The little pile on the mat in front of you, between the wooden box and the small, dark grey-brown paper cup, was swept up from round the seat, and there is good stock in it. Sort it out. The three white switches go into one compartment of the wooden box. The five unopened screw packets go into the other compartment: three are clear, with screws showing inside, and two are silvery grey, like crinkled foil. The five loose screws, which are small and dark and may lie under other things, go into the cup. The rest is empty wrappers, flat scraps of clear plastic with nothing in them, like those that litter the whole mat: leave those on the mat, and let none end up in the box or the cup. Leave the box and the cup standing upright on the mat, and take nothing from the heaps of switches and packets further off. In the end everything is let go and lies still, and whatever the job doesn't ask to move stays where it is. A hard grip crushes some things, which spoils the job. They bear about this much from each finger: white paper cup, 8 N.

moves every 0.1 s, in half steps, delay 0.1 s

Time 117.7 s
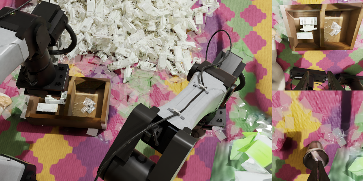C563 R542699330508599507599493487003 L451678340502600496599498489034

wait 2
R499512498497500503498
R498526494492500507498
R496538493488500510498
R493550490483500514498
R491548490485498513498
R491540492486498510498
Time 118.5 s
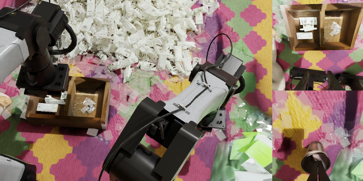C563 R542703329505600503599495487003 L451678340502600496599498489034

R494526494492500507498
R495520497494500506498
R497516497495498504514
R497516499495498504507
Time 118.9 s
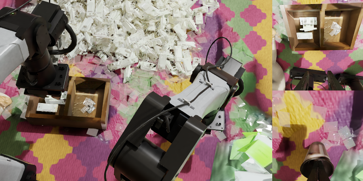C563 R542705328503600500599497487006 L451678340502600496599498489034

R497514497495498504500
R495514497495500504500
R497512499
R497506499
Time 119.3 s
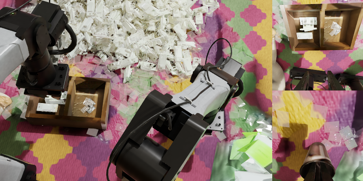C563 R542707328502600498599498487010 L451678340502600496599498489034

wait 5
R501488504503498497500
R504474507508500493500
R507460510514500490500
R510444512519500486500
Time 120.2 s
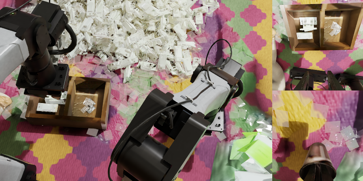C563 R542706328502600499599498487010 L451678340502600496599498489034

R502424518519506488505
R493412523516512491505
R459434531512522498500
R431456542511530501500
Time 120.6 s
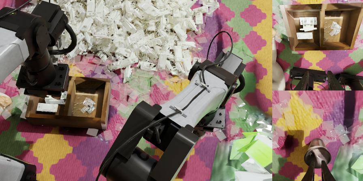C563 R541698329506600504599495484014 L451678340502600496599498489034

R398474548510542505500
R382478551511554507500
R382500545509560508500
R390522536505564509500
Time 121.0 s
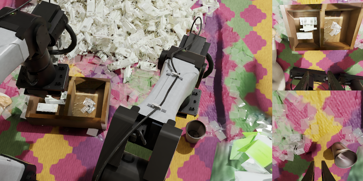C563 R522696338505600506595498468014 L451678340502600496599498489034

R424548524503562510500
R452566515502558508500
R477564499498544507500
R486548494497528503500
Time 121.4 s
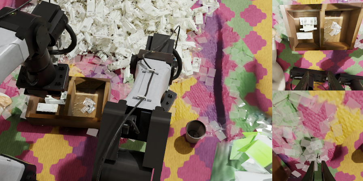C563 R512706342503600507583501444014 L451678340502600496599498489034

R493522498500514500500
R494508500500506500500
R496502499
R496500501
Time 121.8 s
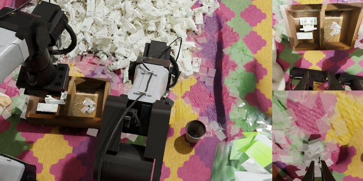C563 R512709341503600506579502439014 L451678340502600496599498489034

R496500501
R496500501
hold
hold
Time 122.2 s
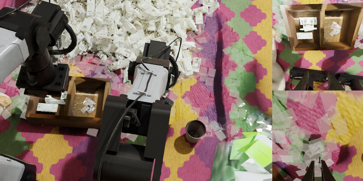C563 R511709341503600506579502439014 L451678340502600496599498489034

hold
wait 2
R498512494494500502500
R496522489488500502500
R495530485486500502500
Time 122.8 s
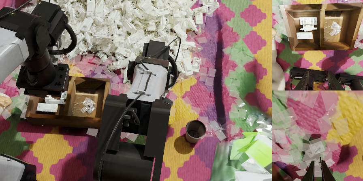C563 R511710341502600505579501439014 L451678340502600496599498489034

R496528487488500502500
R498522488490500501500
R499518490490500501500
R500512492494500500500
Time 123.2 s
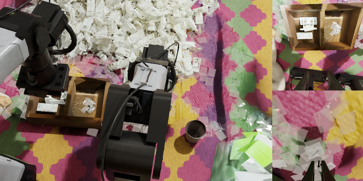C563 R510714339501600497579498439014 L451678340502600496599498489034

R500508494496500499500
R501504496
R501504497
hold
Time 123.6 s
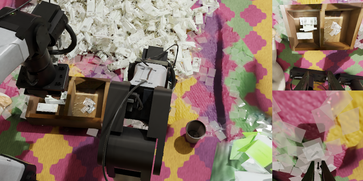C563 R510715338501600496579497439014 L451678340502600496599498489034

hold
hold
hold
R502500499498500501486
R502500499498500501486
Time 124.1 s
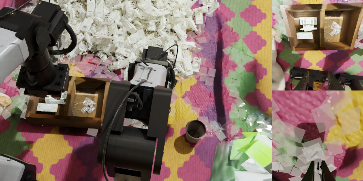C563 R510716338501600496580497439004 L451678340502600496599498489034

hold
hold
hold
hold
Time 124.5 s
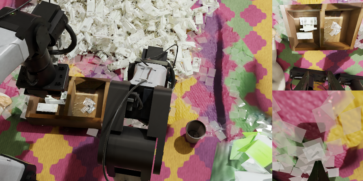C563 R510716338501600496580497439002 L451678340502600496599498489034

hold
hold
hold
hold
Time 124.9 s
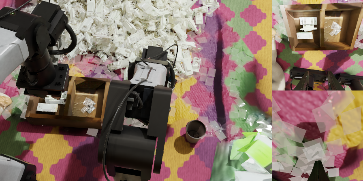C563 R510716338500600495580497439002 L451678340502600496599498489034

hold
R502488506506500498499
R503478510510500497499
R505462515516500497499
R504448520524500495498
R512412524525500494499
R517388522522500495499
R538382513519500494499
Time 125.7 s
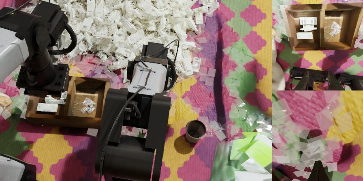C563 R510709339502600500580499439002 L451678340502600496599498489034

R557384509520500492499
R583412491516500491499
R600438484515496489499
R611468474510494491499
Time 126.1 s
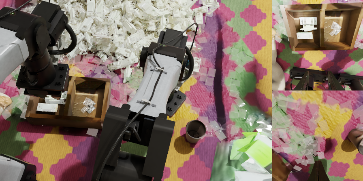C563 R522696338504600505577500436002 L451678340502600496599498489034

R614482469506490492499
R594498471504490492499
R573516471503488495499
R547520481503488497499
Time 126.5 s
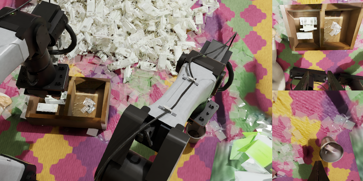C563 R537696332506600505576498435002 L451678340502600496599498489034

R528520483501490497499
R509512489500492500499
R502506493
R501500496
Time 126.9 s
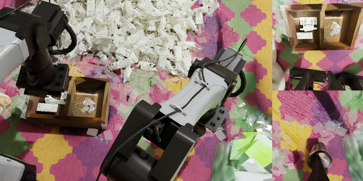C563 R542699331507600505579497438002 L451678340502600496599498489034

R501500496
R499498496
R499498496
hold
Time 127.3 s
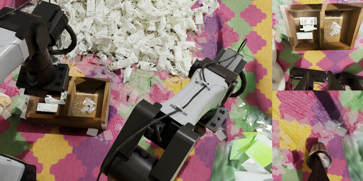C563 R542699330507600504579497439002 L451678340502600496599498489034

hold
R500494500
R499494503
R501492502
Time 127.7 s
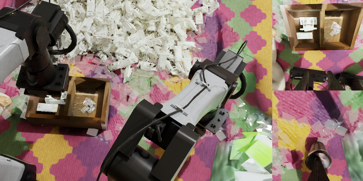C563 R542700330506600504579497439002 L451678340502600496599498489034

R501494502
R501496502
hold
hold
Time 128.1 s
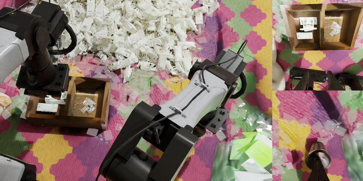C563 R543699330507600505579497439002 L451678340502600496599498489034

hold
R498512494497500503499
R497524490492500507499
R496536487486500510499
R492546488483500514499
R490546488483498514499
R491538490486498510499
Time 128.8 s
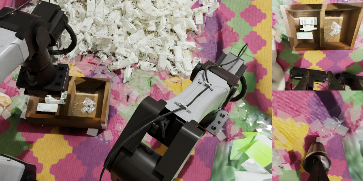C563 R542703329503600500579497439002 L451678340502600496599498489034

R494524494492500507499
R494518494494500506499
R494516495494500506514
R494516495494500506507
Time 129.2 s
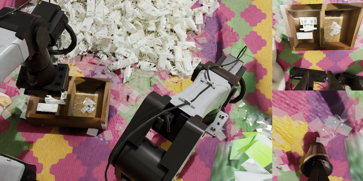C563 R542704328503600499579497439004 L451678340502600496599498489034

R494516495494500506500
R494516495494500506500
R497512497495500504500
R497504499
